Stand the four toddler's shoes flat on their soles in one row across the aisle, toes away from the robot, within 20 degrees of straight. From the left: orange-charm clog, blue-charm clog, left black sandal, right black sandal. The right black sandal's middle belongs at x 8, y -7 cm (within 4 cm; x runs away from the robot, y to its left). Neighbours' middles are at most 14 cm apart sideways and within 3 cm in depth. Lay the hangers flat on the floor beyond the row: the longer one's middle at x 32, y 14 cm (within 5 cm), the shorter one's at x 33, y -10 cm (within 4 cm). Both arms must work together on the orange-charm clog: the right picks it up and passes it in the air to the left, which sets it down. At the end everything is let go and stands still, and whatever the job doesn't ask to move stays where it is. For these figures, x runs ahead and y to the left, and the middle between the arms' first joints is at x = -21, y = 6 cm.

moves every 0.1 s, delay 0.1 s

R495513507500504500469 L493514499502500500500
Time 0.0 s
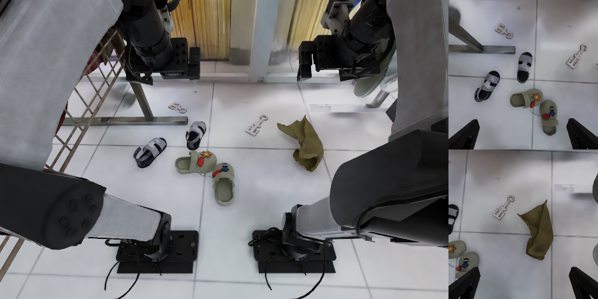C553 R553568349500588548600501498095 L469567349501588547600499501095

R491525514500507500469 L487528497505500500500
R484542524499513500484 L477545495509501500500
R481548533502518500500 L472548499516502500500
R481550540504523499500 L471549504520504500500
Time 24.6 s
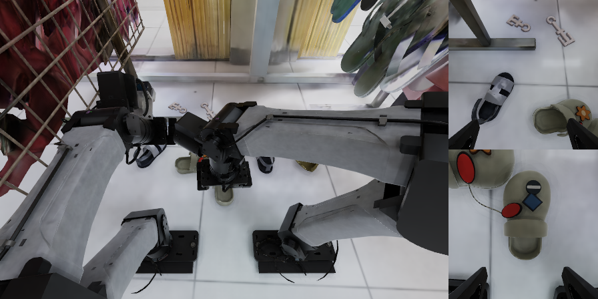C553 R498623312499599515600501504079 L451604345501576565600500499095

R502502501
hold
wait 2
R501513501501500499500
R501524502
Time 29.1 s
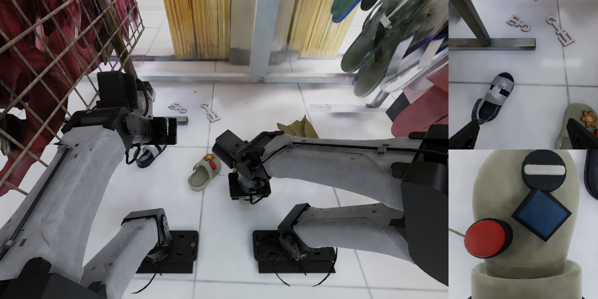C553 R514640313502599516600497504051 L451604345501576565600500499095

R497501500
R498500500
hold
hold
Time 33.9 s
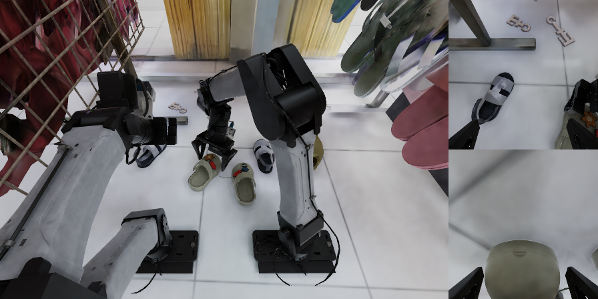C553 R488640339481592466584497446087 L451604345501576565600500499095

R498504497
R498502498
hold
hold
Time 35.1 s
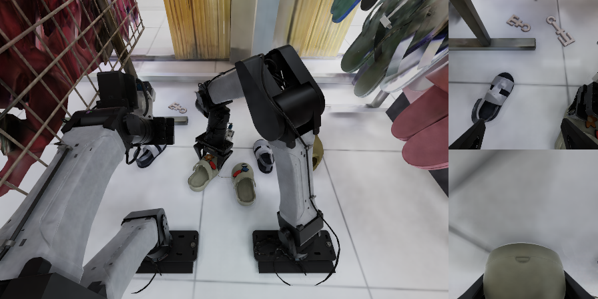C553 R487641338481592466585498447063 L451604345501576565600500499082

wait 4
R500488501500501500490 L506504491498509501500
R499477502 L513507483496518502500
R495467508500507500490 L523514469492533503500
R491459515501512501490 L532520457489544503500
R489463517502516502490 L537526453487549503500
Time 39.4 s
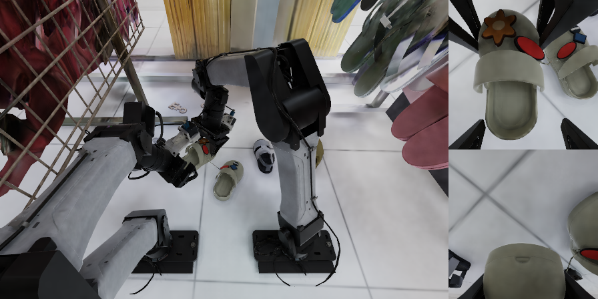C553 R483628344476592471574498432063 L472624327537587533571496430082

L498501517505496501500
L496496513505496501500
L497497510504497501500
L497498507503498501500
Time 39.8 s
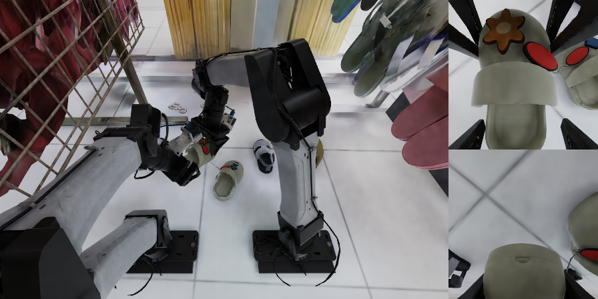C553 R483628344476592471574498432063 L472626330537587534573497432082

L497498506503498501500
L498499504
L498499503
hold
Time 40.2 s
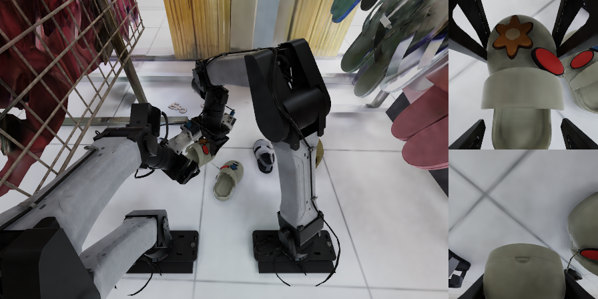C553 R483628344476592471574498432063 L472625331535586537574498433082

hold
hold
hold
L500500500500500500460
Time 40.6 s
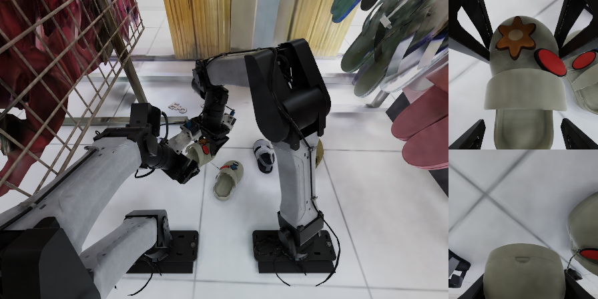C553 R483628344476592471574498432063 L472625332535586537574499433082

L500500500500500500460
L500500499500500500466
L500500500500500500481
L500500500500500500482
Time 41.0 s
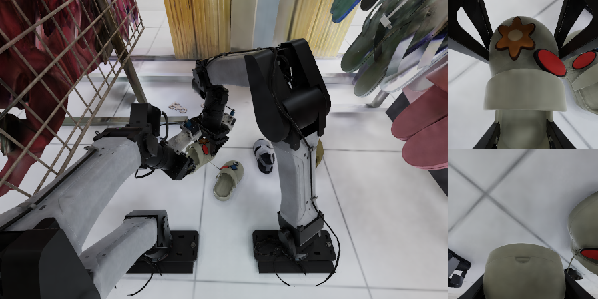C553 R483628343475592471574498432063 L472625332535586537574499433049

L500500500500500500482
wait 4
R500500500499500500525
R500500500499500499525
R500500500499500499519
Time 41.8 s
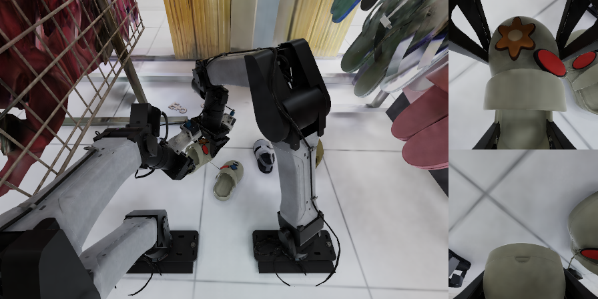C553 R483628343475592471574498432077 L472625332535586537574499433049

hold
hold
R499497501
R501484503
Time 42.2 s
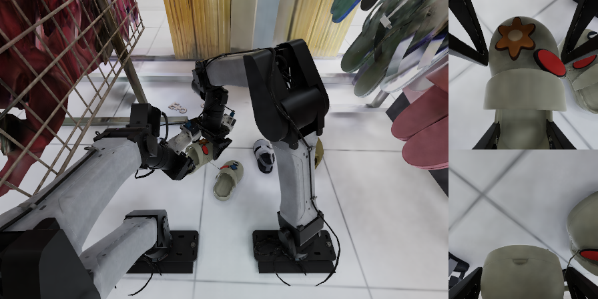C553 R483628343476592470574497432087 L472625332535586537574499433049

R504471505
R512451506503497501500
R521439504506493501500
R534452489515481503500
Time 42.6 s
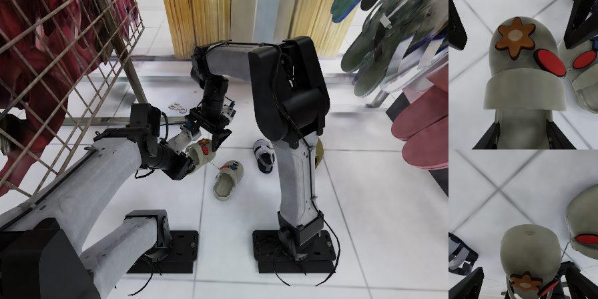C553 R483619347475593472574499433087 L472625332535586537574499433049

R542466476524469506500
R546481466530461506500 L495502505500491500490
R543490474535457508500 L490506510500482500490
R539497483539455506500 L484509516500473500490
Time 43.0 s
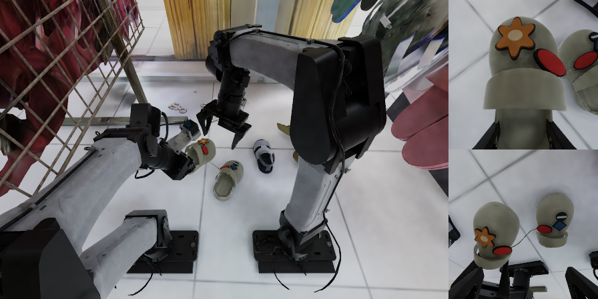C553 R497609337477596483588513455087 L471626332534586538577499436049

R538499487540453504500 L481510521501467500490
R537498488542452500500 L478509525502463500490
R537497489542452496500 L476510527502460501490
R537498488542453493500 L477516525503464501490
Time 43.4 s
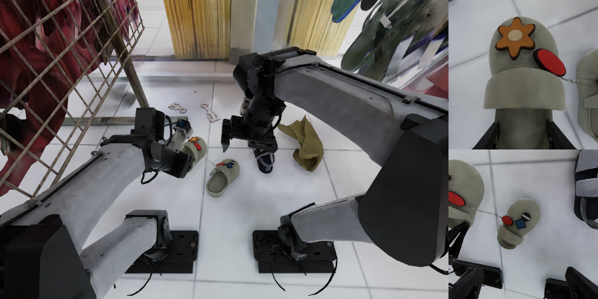C553 R510609327476597506597524501087 L466630335521587544592498460049

R537499488542454490500 L479520523504468501490
R528512493534463491500 L484520518505477501490
R517524498526470492500 L489516516506485501490
R505520505517480495500 L492506515507491501490
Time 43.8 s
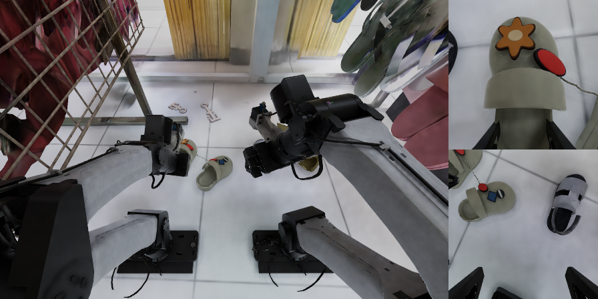C553 R523611319477592531590508542087 L462637338509588547599497485048

R498509510511487498500 L492503511505493502490
R494496513511492501500 L492501507503495503490
R494494513509495502500 L493501505502496503490
R495495510508496503500 L493502503502497503490
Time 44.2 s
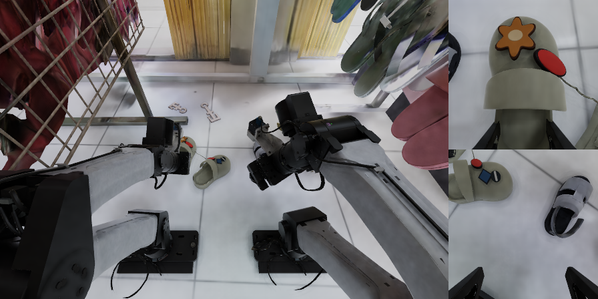C553 R525616318478592533585501553087 L462638341508586551599497489048

R495495509507497503500 L495502502501497502490
R495496507506498503500 L495501502501498502490
R496498504503499502500 L496500501
R497500502 L497500501
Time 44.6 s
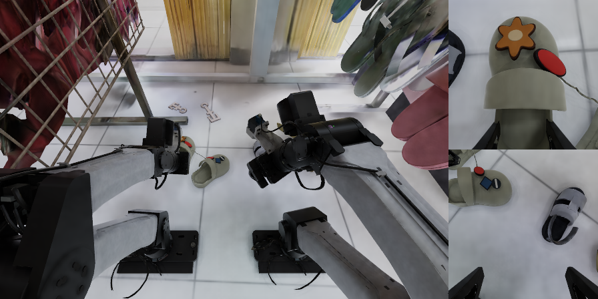C553 R524615320476589538583499555087 L461639341506585552600498491048

hold
hold
hold
hold
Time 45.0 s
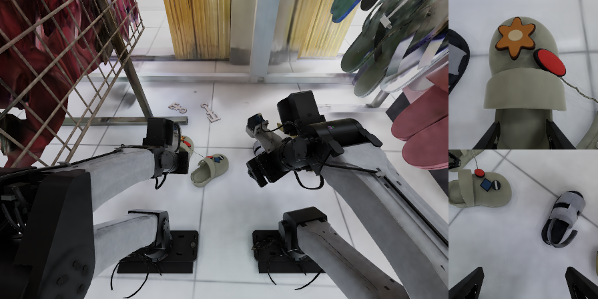C553 R523615321475589539583499555087 L460638341505585552600500492048

hold
hold
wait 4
L501501499500500500532
L501501499500500500532
